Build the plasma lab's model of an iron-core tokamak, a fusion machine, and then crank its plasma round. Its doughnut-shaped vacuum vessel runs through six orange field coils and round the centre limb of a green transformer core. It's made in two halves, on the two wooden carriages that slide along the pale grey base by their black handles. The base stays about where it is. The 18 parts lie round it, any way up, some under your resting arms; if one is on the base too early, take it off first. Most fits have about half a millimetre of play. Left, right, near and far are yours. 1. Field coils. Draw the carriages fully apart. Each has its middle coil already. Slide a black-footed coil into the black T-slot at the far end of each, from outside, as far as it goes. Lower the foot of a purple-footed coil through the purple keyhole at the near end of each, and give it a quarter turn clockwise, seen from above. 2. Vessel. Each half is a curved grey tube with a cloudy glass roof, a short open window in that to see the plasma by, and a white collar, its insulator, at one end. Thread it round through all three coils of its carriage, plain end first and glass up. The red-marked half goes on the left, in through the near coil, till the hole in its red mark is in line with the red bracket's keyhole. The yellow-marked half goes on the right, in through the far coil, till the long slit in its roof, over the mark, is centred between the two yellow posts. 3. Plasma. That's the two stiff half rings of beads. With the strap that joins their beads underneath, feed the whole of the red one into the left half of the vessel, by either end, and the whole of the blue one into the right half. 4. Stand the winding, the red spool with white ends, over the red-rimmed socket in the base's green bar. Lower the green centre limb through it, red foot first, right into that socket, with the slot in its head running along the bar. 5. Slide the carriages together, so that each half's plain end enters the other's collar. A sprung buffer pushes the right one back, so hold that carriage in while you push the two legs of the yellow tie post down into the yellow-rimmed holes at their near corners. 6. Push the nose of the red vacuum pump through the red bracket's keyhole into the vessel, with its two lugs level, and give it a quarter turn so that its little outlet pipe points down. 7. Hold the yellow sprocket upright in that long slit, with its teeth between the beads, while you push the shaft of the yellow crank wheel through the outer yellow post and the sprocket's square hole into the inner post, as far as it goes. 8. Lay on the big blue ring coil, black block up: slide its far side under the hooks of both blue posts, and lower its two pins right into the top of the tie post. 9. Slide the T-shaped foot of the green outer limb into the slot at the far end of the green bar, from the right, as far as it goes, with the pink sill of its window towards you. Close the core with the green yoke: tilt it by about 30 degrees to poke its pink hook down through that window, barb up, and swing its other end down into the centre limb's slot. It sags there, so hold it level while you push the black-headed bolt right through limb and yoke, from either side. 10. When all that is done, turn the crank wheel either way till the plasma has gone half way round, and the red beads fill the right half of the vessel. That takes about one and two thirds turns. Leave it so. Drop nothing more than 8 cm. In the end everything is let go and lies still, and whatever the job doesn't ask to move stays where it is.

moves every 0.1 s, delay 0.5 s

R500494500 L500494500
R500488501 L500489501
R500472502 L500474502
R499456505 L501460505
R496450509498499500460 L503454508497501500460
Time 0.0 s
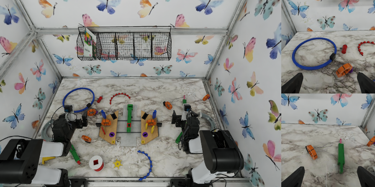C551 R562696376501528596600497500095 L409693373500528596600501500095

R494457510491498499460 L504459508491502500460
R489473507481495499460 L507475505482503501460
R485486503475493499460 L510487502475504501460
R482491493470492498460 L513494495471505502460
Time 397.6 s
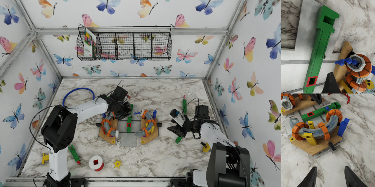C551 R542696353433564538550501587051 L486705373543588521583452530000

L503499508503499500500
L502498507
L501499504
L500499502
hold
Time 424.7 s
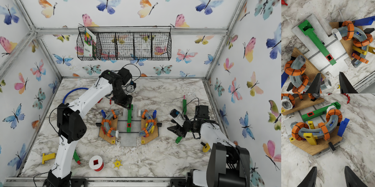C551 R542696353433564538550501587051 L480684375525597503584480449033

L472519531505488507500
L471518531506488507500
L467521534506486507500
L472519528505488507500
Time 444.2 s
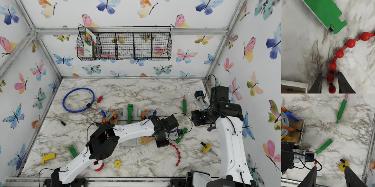C551 R569666345491591541598501518051 L533720337525597504517500402029

R489509504499484496500 L483451515501496498500
R488509503499483496500 L477455519500495499500
R487510503499482496500 L474457521500494500500
R487511503498481496500 L469458523500493499500
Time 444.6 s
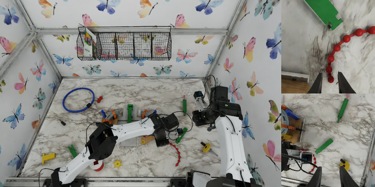C551 R568668345490592538597501524034 L532713336524597504517500401029

R487511503498481496500 L467458523500492498500
R486511502498481496500 L465460523500492498500
R486511501499481497500 L463465524500492498500
R486511500499481497500 L461471523500492499500
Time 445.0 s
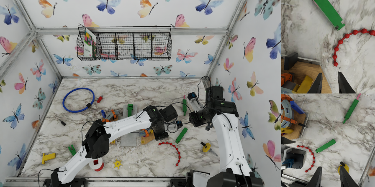C551 R565671346487593534592499538034 L528701342525597506521500402029

R487511500499481497500 L459475522500491499500
R490508500499485498500 L469481513500494500500
R490508500499485498500 L470481512500494499500
R488508499499484498500 L468480513500494499500
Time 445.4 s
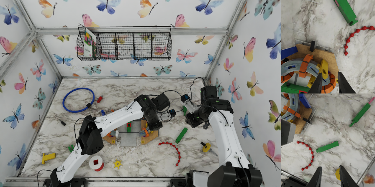C551 R562675347484594529584497553034 L519691351527596509530500405029

R486511498499482498500 L461478516500492499500
R489509498499486498500 L467480513500493499500
R489509498499486498500 L466479511501493499500
R488508498499484498500 L465480509500493499500
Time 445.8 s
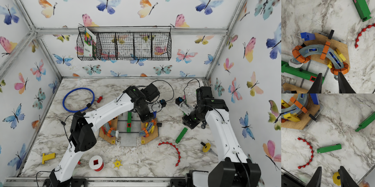C551 R559678348482595526576496565034 L509686358526596511538500407029

R487511497498482498500 L459480510500492499500
R490509497498486499500 L466483509500493499500
R490509496498486499500 L465482508501493499500
R488509496498484499500 L464483505501493499500
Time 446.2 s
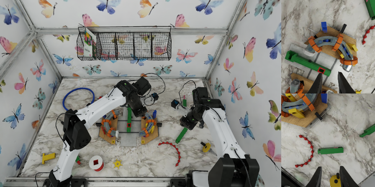C551 R556680347481595523567496574034 L501682363526596513545500411029

R486511495498482499500 L458482505500492499500
R489509495498486499500 L465483505500493498500
R489509494498486499500 L465482504501493498500
R489509494498484499500 L464485500500493498500
